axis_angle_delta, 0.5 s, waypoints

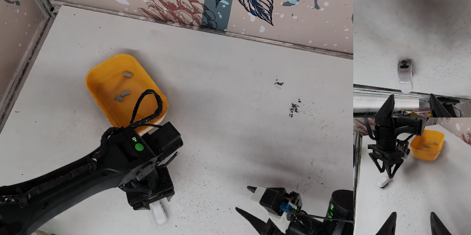R 228 -132 172, 32 80 -50, 93 -37 0, 48. L 197 58 64, -31 -28 -91, 54 -84 7, 49. Camera 157 5 760, 35 7 -93, 21 -98 0

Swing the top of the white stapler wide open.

right rotation: -0.67 0.27 -0.69 0.4
left position: -1.6 0.6 -0.3; rotation: 0.38 0.92 0.07 5.0; gripper: 4.8
